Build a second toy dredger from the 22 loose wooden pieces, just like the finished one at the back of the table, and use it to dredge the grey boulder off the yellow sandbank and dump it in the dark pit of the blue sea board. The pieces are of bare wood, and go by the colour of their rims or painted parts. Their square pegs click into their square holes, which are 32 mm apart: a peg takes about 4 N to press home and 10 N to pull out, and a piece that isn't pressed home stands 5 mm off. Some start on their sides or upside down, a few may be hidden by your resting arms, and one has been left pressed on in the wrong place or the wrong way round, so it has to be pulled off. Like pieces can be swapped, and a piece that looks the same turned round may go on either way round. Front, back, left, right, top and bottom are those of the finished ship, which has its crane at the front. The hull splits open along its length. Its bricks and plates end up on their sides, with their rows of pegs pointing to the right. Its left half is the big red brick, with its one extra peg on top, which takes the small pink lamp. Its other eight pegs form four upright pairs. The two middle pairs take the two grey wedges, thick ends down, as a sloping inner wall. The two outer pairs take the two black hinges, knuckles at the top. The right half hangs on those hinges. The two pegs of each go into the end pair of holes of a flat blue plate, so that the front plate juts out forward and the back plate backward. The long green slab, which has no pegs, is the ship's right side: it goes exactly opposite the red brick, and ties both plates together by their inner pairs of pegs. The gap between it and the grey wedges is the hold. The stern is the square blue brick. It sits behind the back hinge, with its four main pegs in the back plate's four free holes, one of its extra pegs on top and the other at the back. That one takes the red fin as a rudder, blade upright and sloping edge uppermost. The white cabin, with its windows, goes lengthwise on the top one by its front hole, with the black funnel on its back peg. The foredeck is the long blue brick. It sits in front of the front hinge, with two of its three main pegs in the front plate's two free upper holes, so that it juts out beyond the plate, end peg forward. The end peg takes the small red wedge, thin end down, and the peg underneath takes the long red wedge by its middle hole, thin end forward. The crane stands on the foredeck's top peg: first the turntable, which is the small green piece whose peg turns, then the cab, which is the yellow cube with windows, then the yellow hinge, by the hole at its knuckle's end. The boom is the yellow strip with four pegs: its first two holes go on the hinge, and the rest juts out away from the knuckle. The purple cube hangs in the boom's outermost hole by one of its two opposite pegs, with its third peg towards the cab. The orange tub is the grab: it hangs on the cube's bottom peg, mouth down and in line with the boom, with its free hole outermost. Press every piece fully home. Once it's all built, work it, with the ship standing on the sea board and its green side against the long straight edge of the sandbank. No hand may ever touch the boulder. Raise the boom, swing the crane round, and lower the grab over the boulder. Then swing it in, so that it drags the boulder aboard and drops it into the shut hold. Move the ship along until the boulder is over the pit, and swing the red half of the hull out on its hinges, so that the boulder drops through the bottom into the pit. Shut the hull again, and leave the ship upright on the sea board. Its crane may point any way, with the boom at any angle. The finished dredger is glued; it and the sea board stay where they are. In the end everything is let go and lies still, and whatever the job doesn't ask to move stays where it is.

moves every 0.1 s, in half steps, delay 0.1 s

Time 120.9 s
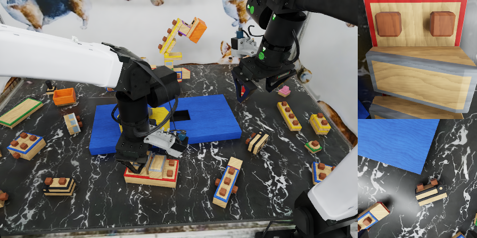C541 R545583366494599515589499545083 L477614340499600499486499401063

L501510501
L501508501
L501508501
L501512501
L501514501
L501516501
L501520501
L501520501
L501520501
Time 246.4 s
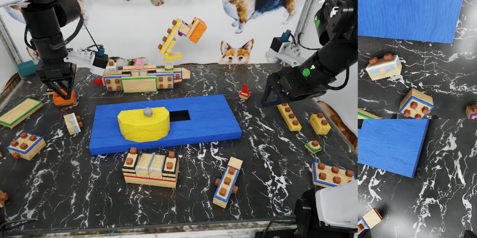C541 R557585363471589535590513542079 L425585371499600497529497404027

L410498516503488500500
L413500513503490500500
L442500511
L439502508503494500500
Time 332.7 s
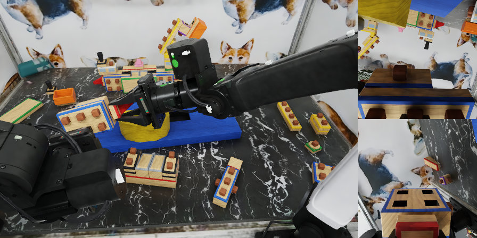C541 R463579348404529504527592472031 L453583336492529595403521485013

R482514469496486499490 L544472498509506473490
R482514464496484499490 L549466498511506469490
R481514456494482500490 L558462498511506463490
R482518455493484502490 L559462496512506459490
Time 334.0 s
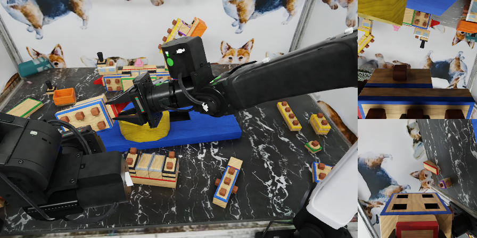C541 R462578349405532506529592472031 L452582337491529595404522484013

R489520456492468503490 L566484495501530467490
R494526455490468507490 L571490493499528463490
R493528452490474510490 L571490493499518460490
R495528448490480513490 L569486492499510455490
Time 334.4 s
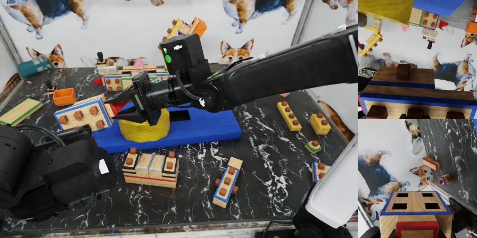C541 R462580349405530502528591471031 L452583337496528596403523489014

R495522445493484510490 L569478492503502456490
R492516445494488506490 L565466493508498455490
R488508444496488504490 L561454495511494455490
R485498447497484500490 L557448496509498459490
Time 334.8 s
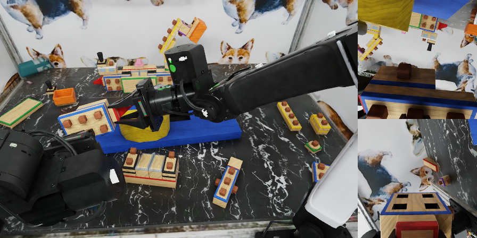C541 R463582349404528504526592470031 L454585336493528596403520487014

R484492448499482496490 L555448498509502462490
R484494448499482496490 L554448499511504460490
R484496448499482496490 L554450499511506460490
R484498448499482499490 L554452499511506460490
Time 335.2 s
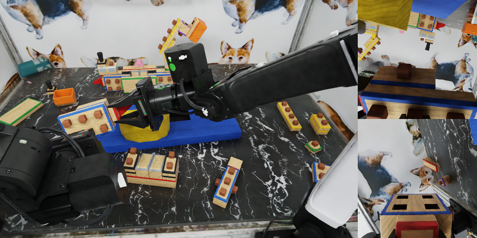C541 R463581349404529504526592470031 L454584336492528596403521486014

R484498448499482499490 L554454499511506463490
R484500448499482499490 L554456499511506463490
R485502449499482499490 L554456499511504463490
R484502448499482499490 L554456499511504463490
R484502448499482499490 L554456499509504462490
R484502448499482499490 L554456499511504463490
R484502448499482499490 L554456499511504463490
R485502449499482499490 L554456499511504463490
R485502449499482499490 L554456499511506463490
R488500455499484499490 L547460501509504467490
R491500463499488499490 L538466501508504472490
R494496469499490499490 L531470502507502476490
R498494476501492499490 L524476501504502482490
R503492483501496499490 L514484503504500487490
R505488489503498500490 L506488503501498493490
R507488493503500500490 L500492503500498494490
R508486497503502500490 L494496503499498499490
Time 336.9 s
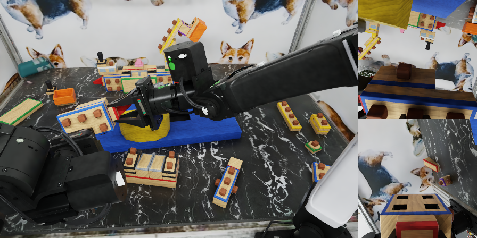C541 R463581349404529504526592470031 L454584336492528596403521486014

R510486498504502499490 L490500502499498501490
R511486503506504500490 L486502500496498504490
R513484507506506500490 L482506502496496507490
R516484510506508500490 L477508500494496509490
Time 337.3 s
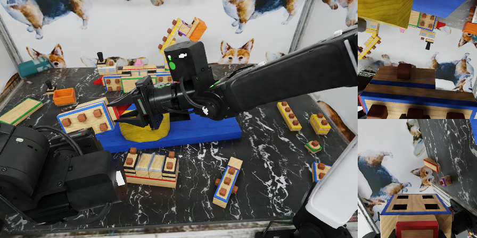C541 R463581349404529505526592470031 L454584336492528596403521486014

R516484512506508500490 L475510500495496511490
R516484512506508500490 L475510500495496511490
R516484510506508500490 L475510500495496511490
R516484510506506500490 L475510500495496511490
R516484510506506500490 L476510499495496511490
R516484510506506500490 L477510500495496511490
R514484508506506500490 L477510500496496510490
R514484508506506500490 L479510502496498510490
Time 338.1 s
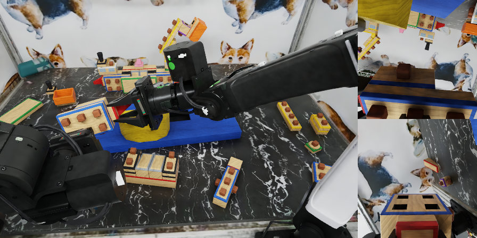C541 R463581349404529505526592471031 L453584336492529595403521485014

R516484507504506501490 L479510502496498510490
R516484507504504501490 L480510500497498511490
R517484508504504501490 L480510500497498511490
R517484508506504500490 L480510500497498511490
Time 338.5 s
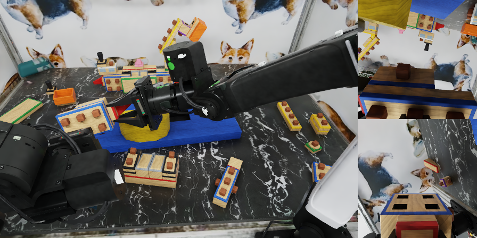C541 R463581349405529505527592470031 L453584336492530595403521485014

R517484508506504500490 L480510500497498511490
R517484508506504500490 L480510500497498511490
R517484508506504500490 L480510500497498511490
R517484508504504501490 L480510500497498511490
R514484508504504501490 L480510500497498511490
R514484508504504501490 L480510500497498511490
R514484508504504501490 L480510500497498511490
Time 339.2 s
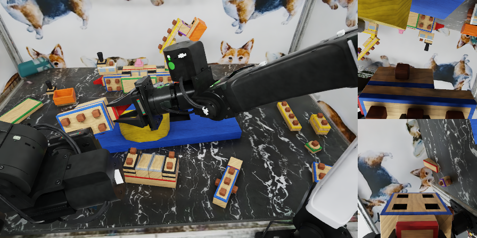C541 R463581348405530505527592470031 L453584336492530595403522485014

R510490507 L486508500497498509490
R507494504503502500490 L492504500500498506490
R503498503 L497502500500500503490
R500500500500500500490 L500500500500500500490
R501500501500500500521
R501500504500502500521
R501500504500502500519
L504498499
L506498500
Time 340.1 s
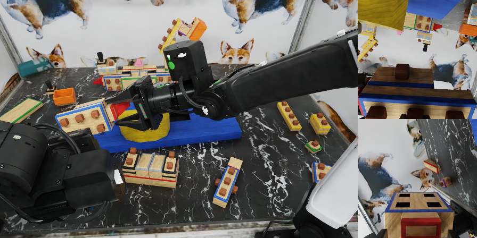C541 R463581349405530506527592470051 L452584336491531595403519485014

L506498500
L506498500
L506498500
L506498500
L506498500
L506498500
L506498500
hold
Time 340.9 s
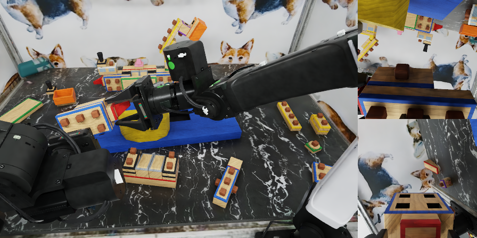C541 R463581349405530506527592470051 L453584336492531595403521485014

hold
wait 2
R518496498
R537492497
R554488493
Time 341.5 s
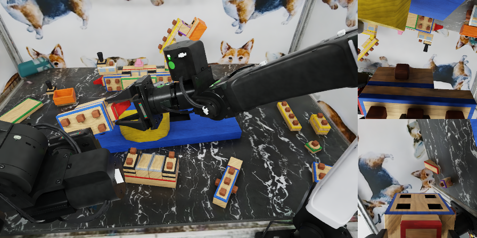C541 R464579350404528508525592471051 L453584336492531595404521485014

R562492488
R562500482497494494500 L499494504494492489490
R562508479496492493500 L502490507487484476490
R565516502501498484500 L504492510481478468490
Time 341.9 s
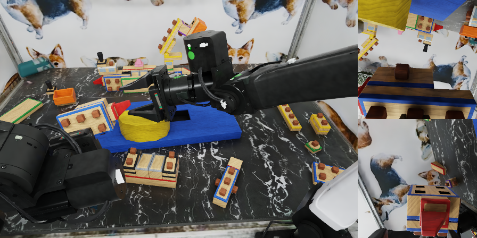C541 R473573351404526510522593472051 L453584337490531594405525482014

R567520526508506477500 L503498508478476462490
R553522529511506477500 L500508503481480471490
R553518537515508473500 L497514500478478471490
R555514544521510470500 L499514501477476469490
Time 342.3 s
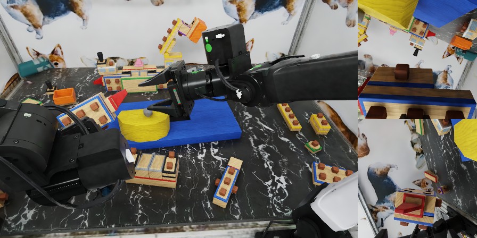C541 R483575357408534517530592475051 L454583338485541590414539468014

R549510539518510476500 L499510501480480472490
R554514541519510471500 L500510500481478471490
R560520541519510466500 L501512499478476468490
R553516534515508470500 L501510499481478473490
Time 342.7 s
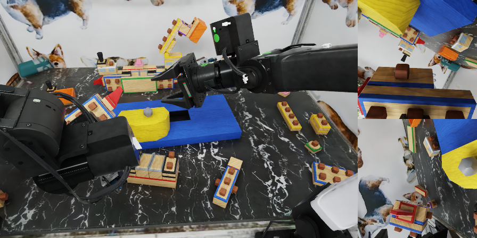C541 R490575365414542528539591482051 L454584340481549585425548456014

R561518534516508466500 L501512499481476471490
R568524533515508462500 L500514497480474469490
R558520526512508467500 L500512497481478473490
R567520526512506464500 L501510496481474473490
